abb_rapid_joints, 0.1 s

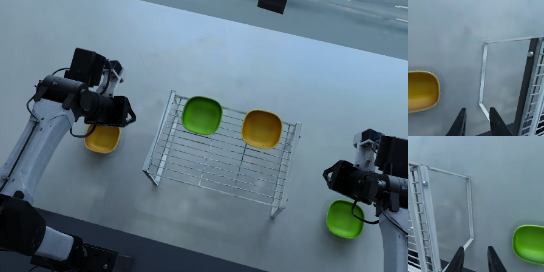R joints 1 86 75 -61 -20 10, 323 -251 175, 28 34 -90, -6 -93 -37, 29. L joints 0 94 82 -64 20 -9, 345 250 168, 23 -34 -91, 6 -93 36, 29. Camera 59 -15 1057, 31 8 -95, 25 -97 0
T_ROB_R: MoveAbsJ [0.8,85.5,74.6,-61.4,-19.6,9.9], vmax, fine, tool0;
T_ROB_R: g_MoveTo 29.2;
T_ROB_L: MoveAbsJ [-0.3,93.6,81.6,-64.0,20.1,-9.1], vmax, fine, tool0;
T_ROB_L: g_MoveTo 29.0;

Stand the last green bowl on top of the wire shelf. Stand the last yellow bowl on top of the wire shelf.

T_ROB_R: MoveAbsJ [-4.8,83.2,69.3,-58.6,-22.4,4.1], vmax, fine, tool0;
T_ROB_R: g_MoveTo 30.2;
T_ROB_L: MoveAbsJ [4.8,90.9,76.5,-59.6,22.8,-2.4], vmax, fine, tool0;
T_ROB_L: g_MoveTo 30.1;
